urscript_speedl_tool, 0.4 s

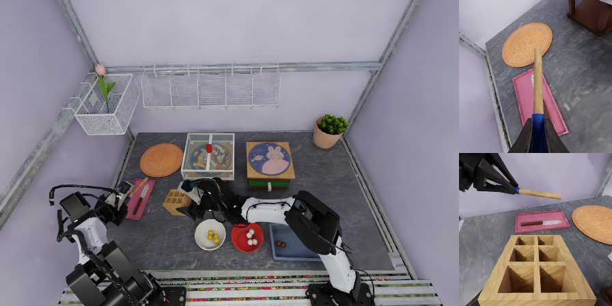R -180 754 402, -91 35 24, 26 1 97, 70. L -386 741 402, 17 59 79, 83 34 -44, 13. Camera 887, -1 77 64, 100 1 0

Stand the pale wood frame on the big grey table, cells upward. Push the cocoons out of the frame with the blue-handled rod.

speedl(in_tool([-0.045, 0.013, 0.042, -0.10, -0.01, 0.04]), a=5) # right
rq_move(128) # right
speedl(in_tool([-0.063, -0.037, 0.070, 0.03, -0.01, -0.47]), a=5) # left
rq_move(255) # left
